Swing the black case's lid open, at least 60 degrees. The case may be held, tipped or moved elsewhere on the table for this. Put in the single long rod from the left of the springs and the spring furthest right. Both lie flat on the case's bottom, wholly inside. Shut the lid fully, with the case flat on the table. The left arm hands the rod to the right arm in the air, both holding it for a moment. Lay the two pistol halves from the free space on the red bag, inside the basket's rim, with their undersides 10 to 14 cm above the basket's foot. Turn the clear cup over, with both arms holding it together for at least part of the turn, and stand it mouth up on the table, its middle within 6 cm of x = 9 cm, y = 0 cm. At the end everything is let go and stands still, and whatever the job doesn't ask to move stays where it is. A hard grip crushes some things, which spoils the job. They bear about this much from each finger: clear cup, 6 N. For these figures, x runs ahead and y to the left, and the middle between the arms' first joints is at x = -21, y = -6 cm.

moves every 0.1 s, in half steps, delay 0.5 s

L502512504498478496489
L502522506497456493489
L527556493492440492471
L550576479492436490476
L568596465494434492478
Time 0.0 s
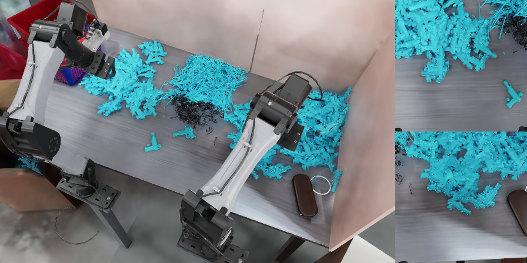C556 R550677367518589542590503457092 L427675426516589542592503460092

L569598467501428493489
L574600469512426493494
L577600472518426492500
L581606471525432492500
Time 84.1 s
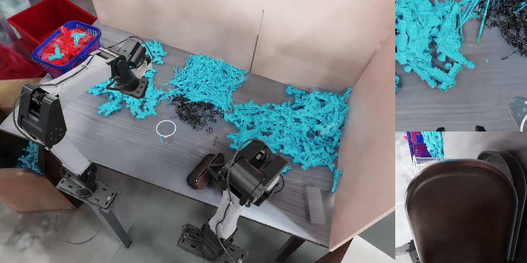C556 R511741370426530560522595479067 L452711432512594530591502458025

R517460452457480496466
R522448458449470487470
R522444480446460468467
R522442500442456455482
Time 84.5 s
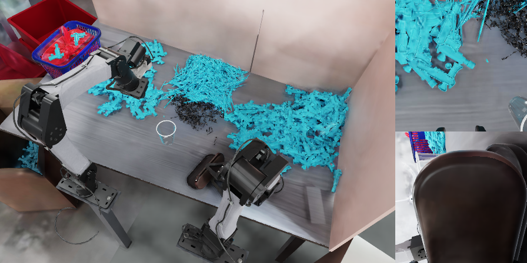C556 R511739369424530558521595479073 L452711432512594530591502458025

R510458520438454444491
R508474529435458436500
R517492545440470428500
R529508559445478419500
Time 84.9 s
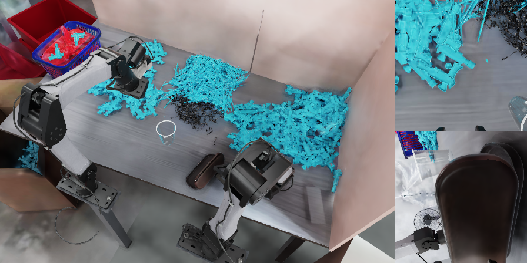C556 R517733368423541548528591469032 L452711432512594530591502458025

R533528569456488414500
R533538575466494408500
R526546582480498411500
R522550599494500414500
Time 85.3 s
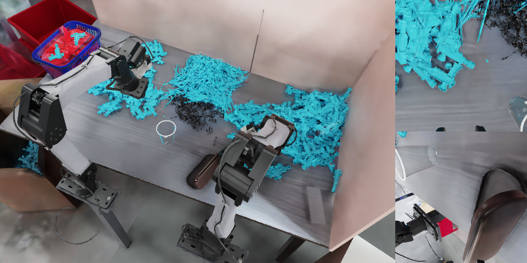C556 R520724379432570521563571468019 L452711432512594530591502458025

R519562594503502429500
R519568581507504443500
R525562550505506459500
R529550533502508469500
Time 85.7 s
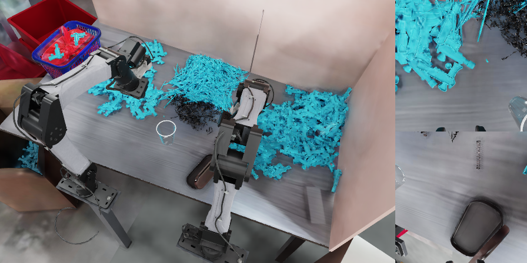C556 R519724394462593501588537471019 L452711432512594530591502458025

R529530523505508476500
R524518516505506481500
R520514511504506483500
R518514508502506484500
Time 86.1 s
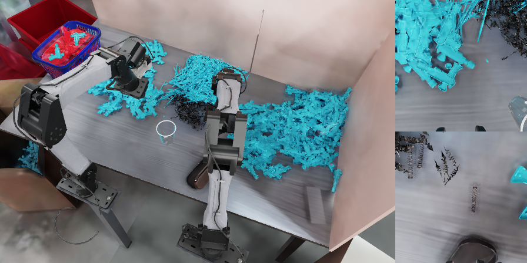C556 R516734405488599497596511476019 L452711432512594530591502458025

R518514506500504485500
R517514504500504485500
R514514503499504487500
R511514500498502490500
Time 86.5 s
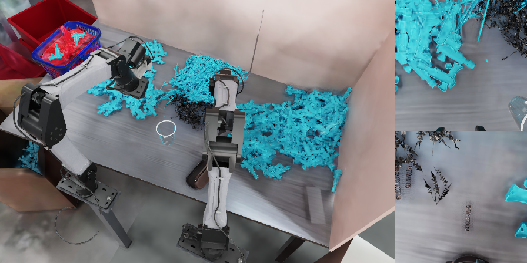C556 R517737408493600499597507475019 L452711432512594530591502458025

R506510498498502494500
R503506497
hold
hold
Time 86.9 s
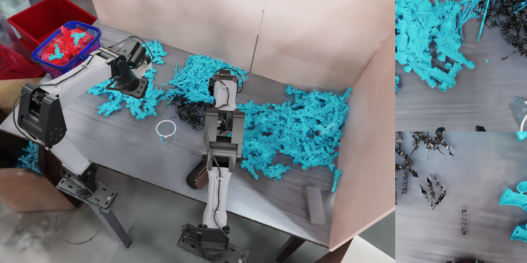C556 R519737408496600500596504474019 L452711432512594530591502458025

hold
hold
R497508508504500500500
R495516515507500501500
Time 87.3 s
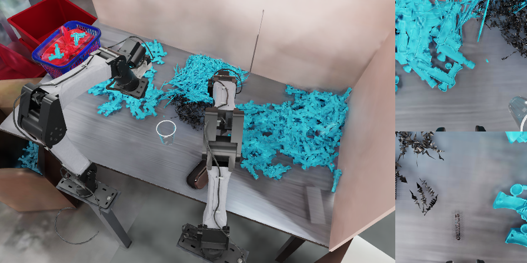C556 R520739408500600499596500473019 L452711432512594530591502458025

R492530512506500500500
R490542508
R490550502503500501500
R494552500501500502500
R497542503
R500534504501500502500
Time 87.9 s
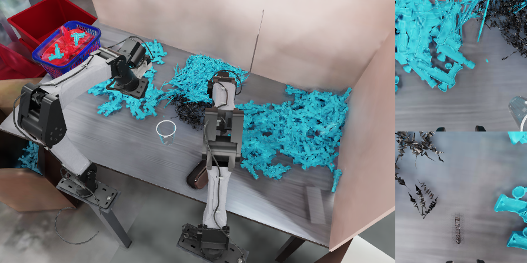C556 R519740409500600500596500473019 L452711432512594530591502458025

R500520504
R500512506
R500506504
R499506503
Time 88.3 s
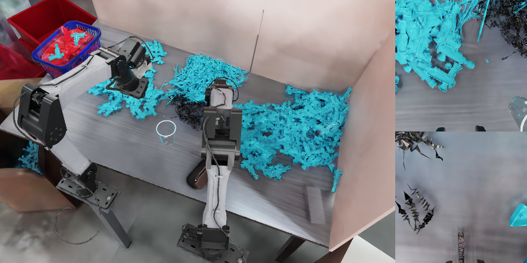C556 R518749407500600499596500473019 L452711432512594530591502458025

R498506501
R498506501
R498506501
R498506501
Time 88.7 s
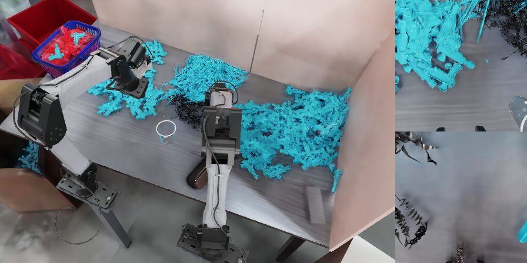C556 R518752407500600499596500473019 L452711432512594530591502458025

R498506501
R498506501
R498506501
R498506501
R498506501
R498506501
R498506501
R499506503500500500495
R499506503500500500495
R499506503501500502495
R496506502501500502495
R496504502501500502495
R496506502501500502495
R494506500500500504495
R492504501500500504495
R492504501500500504495
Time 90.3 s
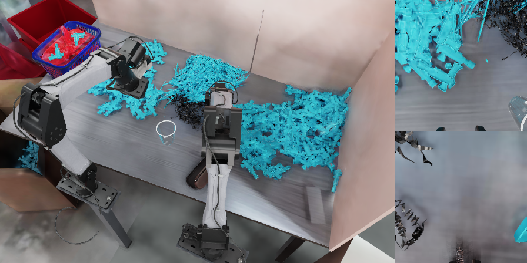C556 R519752407502600499596498473011 L452711432512594530591502458025

R492506501500500504495
R492506501500500504508
R492504501
R492504501
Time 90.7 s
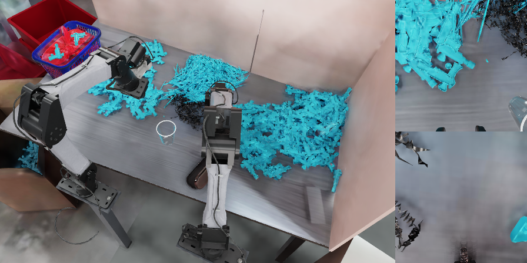C556 R519752407503600498596497473006 L452711432512594530591502458025

R492504501
R492504501
R492506501
R492506501
R492504501
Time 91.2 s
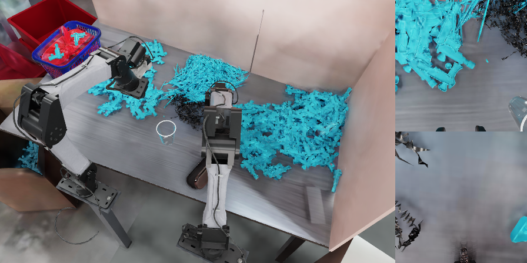C556 R519752407503600498596497473007 L452711432512594530591502458025

R492504501
R494494485493504503500
R495482467486508502500
R496454458480518498500
R495424450475524493500
R492394454476532484500
R492370466481538475500
R486374467487542469500
R482384458490544465500
R474418437490540465500
R470438428492536464500
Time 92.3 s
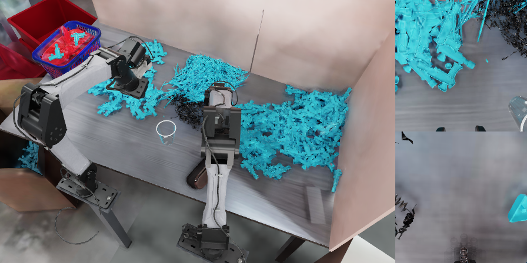C556 R518749404502600492594495466007 L452711432512594530591502458025

R476458421492528466500
R486472415492520471500
R503472425494514474500
R516468444498510479500
